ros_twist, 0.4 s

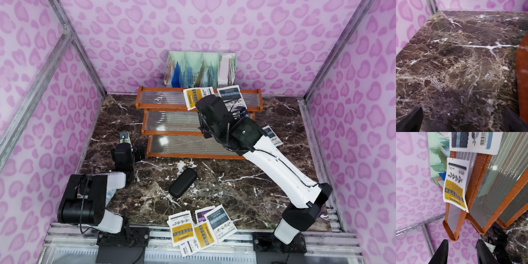R 348 0 374, 77 28 -57, -54 -19 -82, 34. L 372 345 62, 81 25 -53, 24 -97 -9, 90. Camera -97 1 973, 52 2 -85, 4 -100 -1

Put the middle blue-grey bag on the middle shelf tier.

right_twist: {linear: {x: 0.001, y: -0.001, z: -0.001}, angular: {x: 0.00, y: 0.00, z: 0.00}}
right_gripper: {position: 0.034}
left_twist: {linear: {x: 0.000, y: 0.000, z: 0.000}, angular: {x: 0.00, y: 0.00, z: 0.00}}
left_gripper: {position: 0.090}
